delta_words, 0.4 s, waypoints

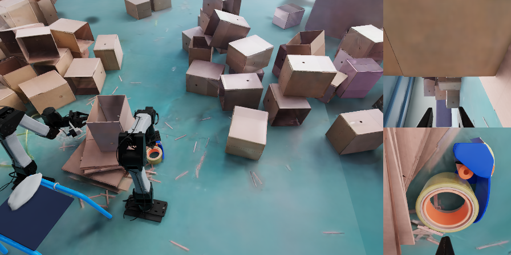R -209 970 697, 0 100 0, 96 0 28, 0. L -574 908 854, 97 0 25, 0 100 0, 28. Camera 1079, 0 76 65, 100 -1 0

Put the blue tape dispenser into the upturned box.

R down 45 near 2 cw 3 L right 0 tipaway 0 open 1
